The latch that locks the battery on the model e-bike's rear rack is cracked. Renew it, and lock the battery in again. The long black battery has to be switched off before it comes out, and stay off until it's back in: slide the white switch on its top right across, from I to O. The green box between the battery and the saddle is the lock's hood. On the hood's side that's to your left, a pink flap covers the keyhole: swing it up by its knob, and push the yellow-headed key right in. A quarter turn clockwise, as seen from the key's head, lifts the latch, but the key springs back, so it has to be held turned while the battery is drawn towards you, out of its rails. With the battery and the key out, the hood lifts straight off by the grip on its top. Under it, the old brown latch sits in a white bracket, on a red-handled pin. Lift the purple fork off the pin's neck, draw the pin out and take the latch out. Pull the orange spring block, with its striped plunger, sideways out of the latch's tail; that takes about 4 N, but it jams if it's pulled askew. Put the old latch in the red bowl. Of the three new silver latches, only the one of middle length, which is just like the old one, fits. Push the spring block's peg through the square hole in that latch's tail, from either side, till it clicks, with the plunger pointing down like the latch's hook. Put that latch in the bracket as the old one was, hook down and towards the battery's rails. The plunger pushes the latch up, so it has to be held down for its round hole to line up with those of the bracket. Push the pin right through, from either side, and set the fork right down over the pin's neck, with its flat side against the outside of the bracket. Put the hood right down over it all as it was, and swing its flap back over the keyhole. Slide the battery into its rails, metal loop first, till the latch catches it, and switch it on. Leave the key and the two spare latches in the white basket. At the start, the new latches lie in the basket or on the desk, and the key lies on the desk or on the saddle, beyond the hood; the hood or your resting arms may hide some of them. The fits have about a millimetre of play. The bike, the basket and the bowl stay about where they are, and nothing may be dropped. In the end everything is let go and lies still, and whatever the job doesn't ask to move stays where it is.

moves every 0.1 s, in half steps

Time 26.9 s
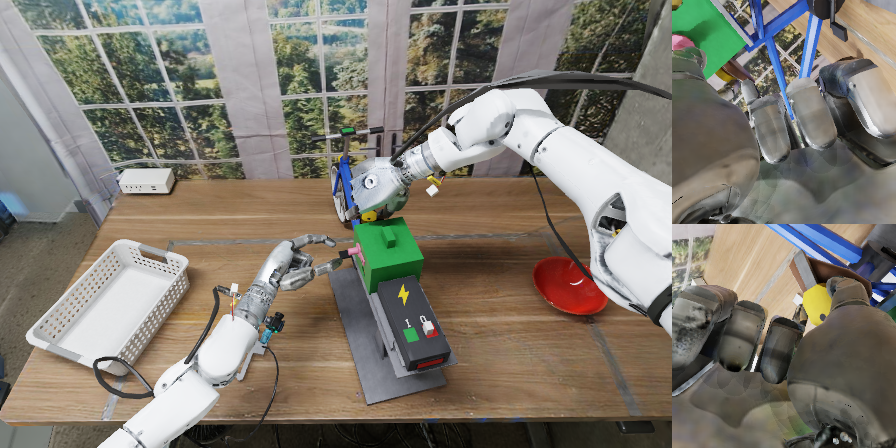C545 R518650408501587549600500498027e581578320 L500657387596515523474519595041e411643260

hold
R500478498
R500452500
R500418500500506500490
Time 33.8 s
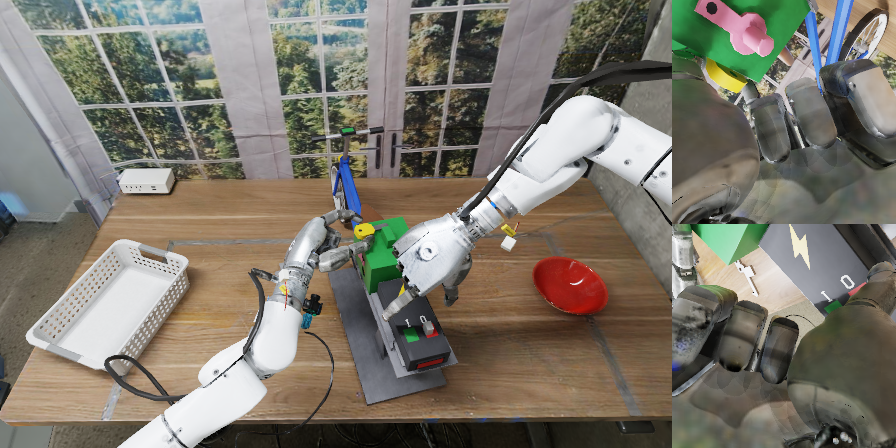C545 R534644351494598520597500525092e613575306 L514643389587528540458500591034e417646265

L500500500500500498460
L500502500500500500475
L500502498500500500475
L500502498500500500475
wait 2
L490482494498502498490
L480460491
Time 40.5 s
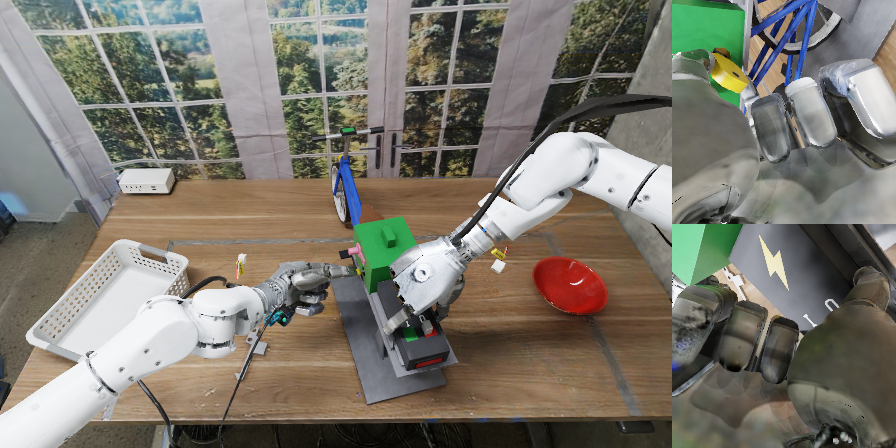C545 R534656351496598521597499524070e613576305 L508658376599513510483579559028e399628272

R500500500500500500460e498476500 L502502494557500513490
R496500498500500502460e496472502 L502504494555500513490
R498500500500498500460 L502504494555500511490
R498498498500498500460 L502504494557500511490
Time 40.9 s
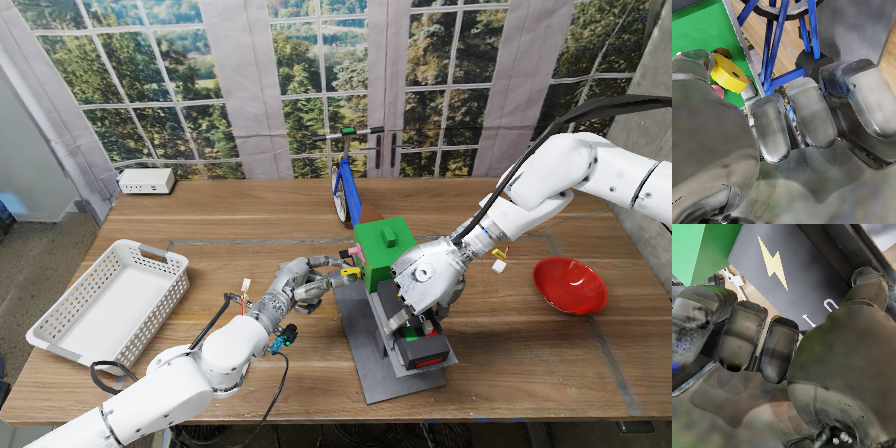C545 R534656351495598521597499525069e613573305 L508658376597519516477545586028e399631265

L502506496555498511490
L502506496553498511490
Re496478500 L502504498542500508490
Re494474502 L502504498532500506490
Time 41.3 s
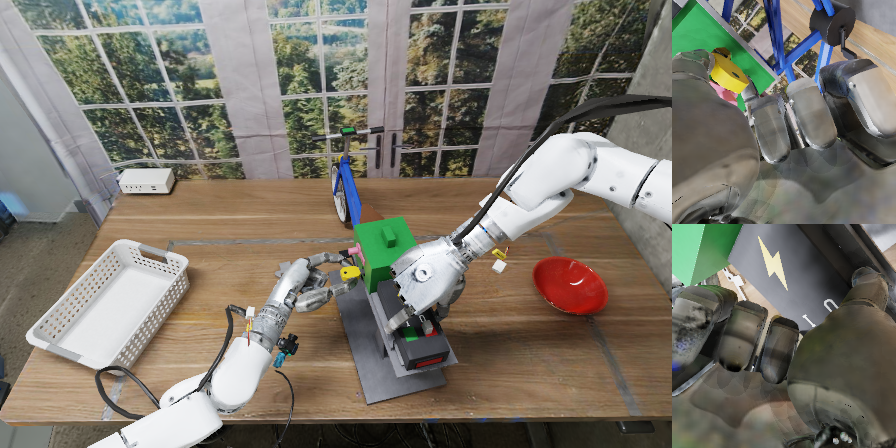C545 R534656351495598521597500524069e613572305 L508658376595520524474511596028e403636262

L502504500516500503490
hold
hold
hold
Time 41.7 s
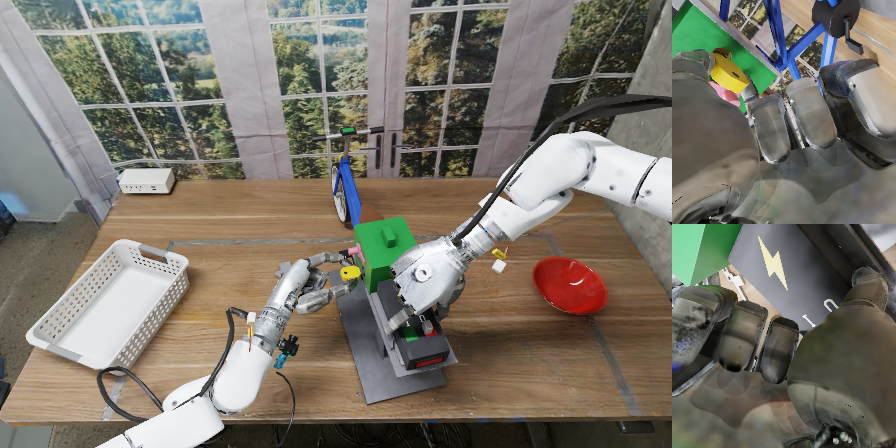C545 R534656351495598521597499525069e613570305 L508658376595519524474507596028e405637263

hold
R500500492
R503500486
R505500480
R507500476
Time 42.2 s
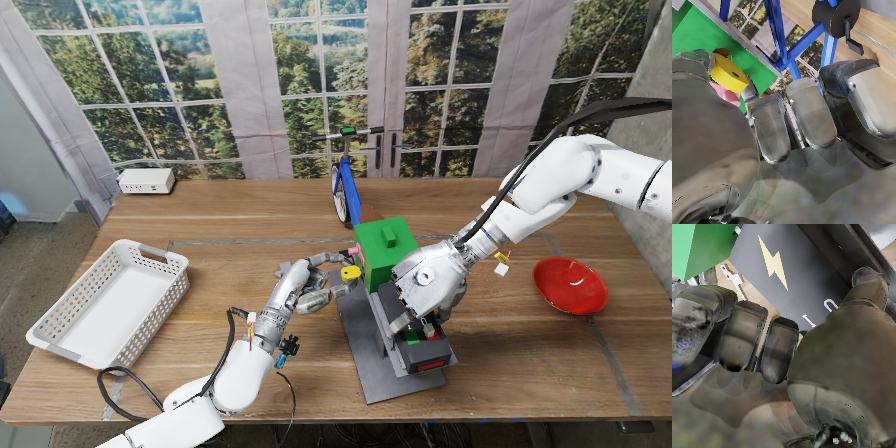C545 R535656349495598521597499525069e614570304 L508658376595519524474507596028e405637263

R505500484
R502500492e502484496
R500498496e498484498
hold
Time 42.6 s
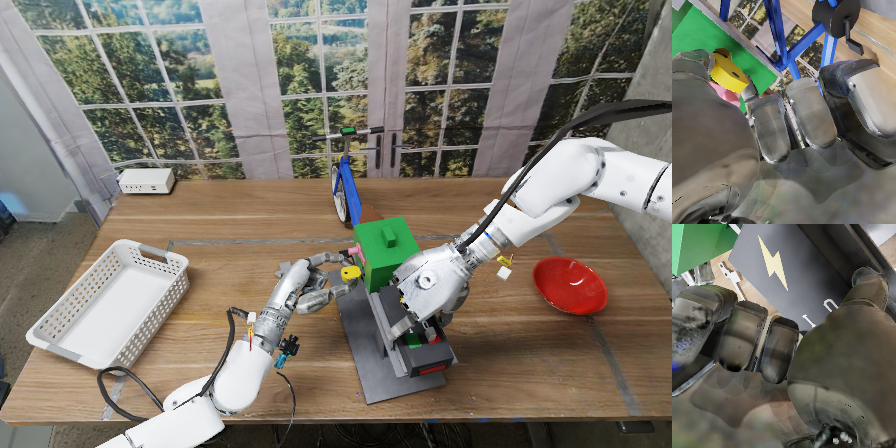C545 R535656348495598521597499525069e615569303 L508658376595519524474507596028e405637263

hold
hold
hold
hold
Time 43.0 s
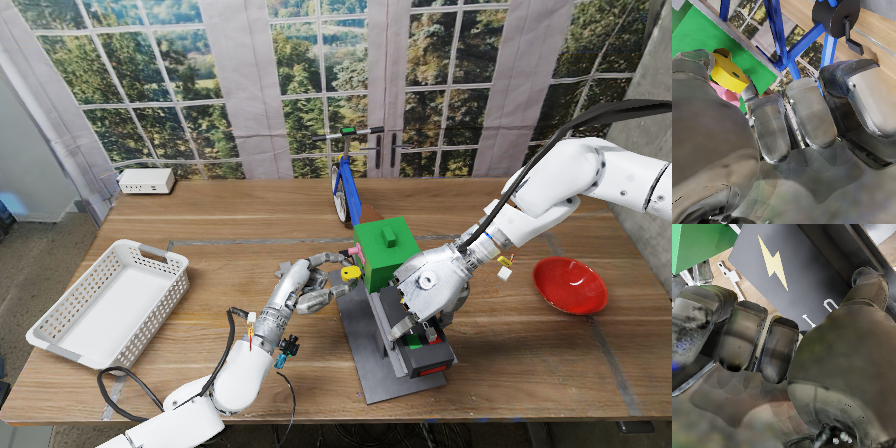C545 R535656347495598521597499525069e615569303 L508658376595519524474507596028e405637263

hold
hold
R505500478
R512500455
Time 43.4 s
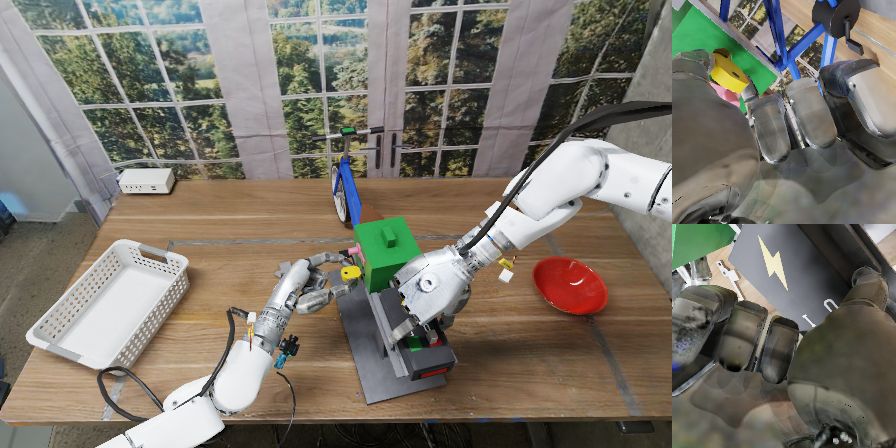C545 R536656345495598521597499525069e617568301 L508658376595519524474507596028e405637263

R517500433
R519500427
R520500423
R520500423
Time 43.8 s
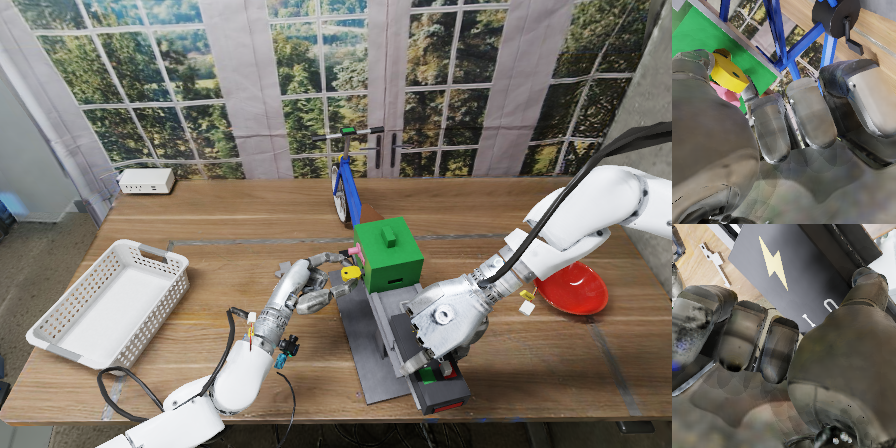C545 R539656331495598521597499525069e625569292 L508658376595519524474507596028e404637263

R520494425 L500500500488500497490
R519490429 L500500500476500493490
R516458451500502498490 L500498498455500490490
R517432477 L500498498441502487490
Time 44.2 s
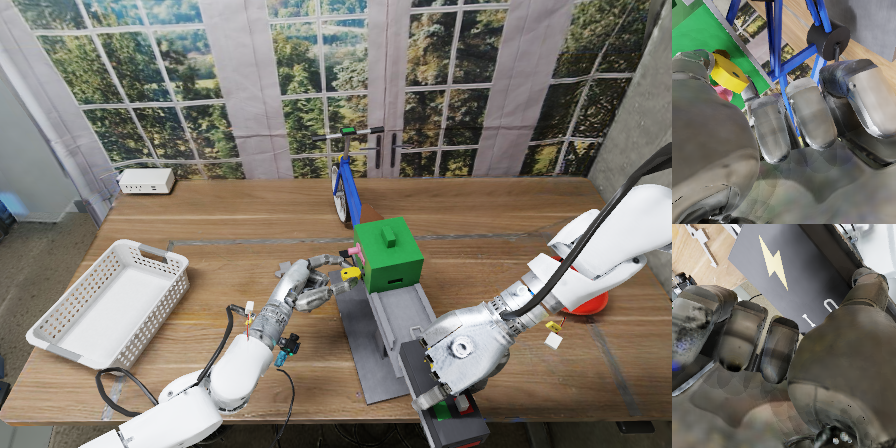C545 R541650318495598518597500525069e631568282 L508659376596517520475532591028e402634263

R525440515506510492490 L500496498435502487490
R538466538505520486490 L500496500433502485490
R567498565501536480490 L500494500431502485490
R590516584497548476490 L498494502431502485490
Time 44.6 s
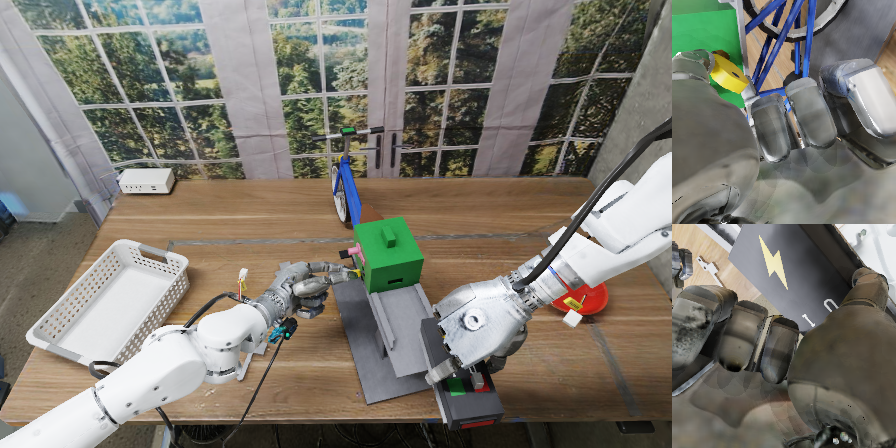C545 R549645325507598519599491508069e631565279 L508659375599512512483575564028e399628269

R608544589493554482490e505498486 L498494502433502485490
R612560583492552492490e509514484 L498494506433502485490
R609588569494540500490 L496496506433502485490
R599606561498532504490 L496496506435502485490
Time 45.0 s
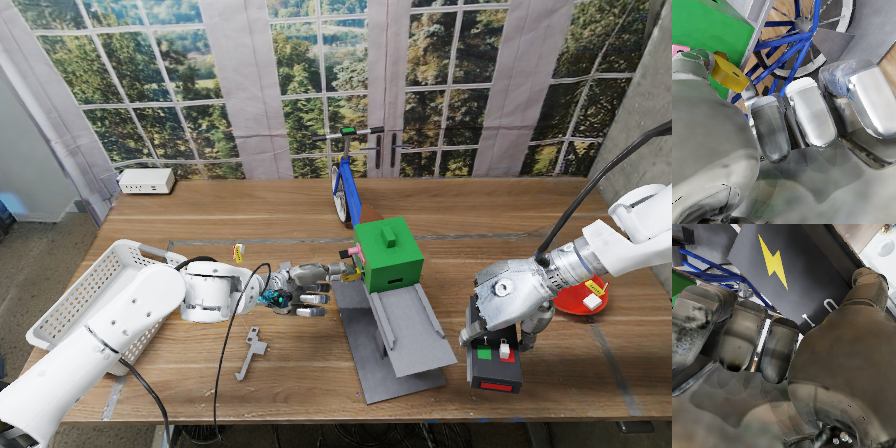C545 R568657341515598512597488479069e632568278 L508658375600504507495598520028e403626281

R582624550500522508490 L496498508451502488490
R570632547504514510490 L498498508468502494490
R558638541508508508490 L498498506484500497490
R552642540510504508490 L498500506
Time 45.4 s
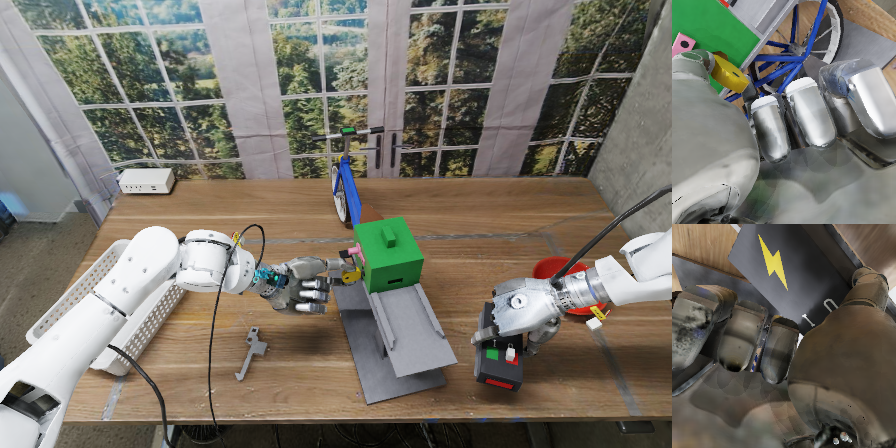C545 R580681352508598517596497471069e632578280 L508658375600500505500600500028e405623289

R537630524508502506490 L476500499
R528620509 L454500492
R516586495 L416504492510496504490
R512560495 L392508497520494503490
